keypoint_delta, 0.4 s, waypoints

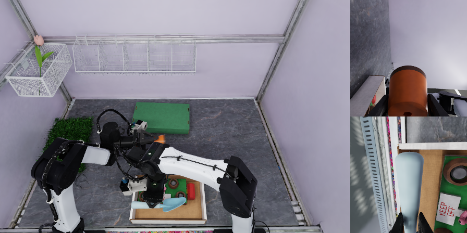R -81 750 227, -15 92 -36, 3 36 93, 19. L -80 712 467, 100 3 6, 2 -100 4, 46. Camera 864, 0 76 65, 100 0 0

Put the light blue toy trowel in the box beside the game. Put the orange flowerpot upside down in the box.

R497523499501497500499491477 L503507496499507492501486494
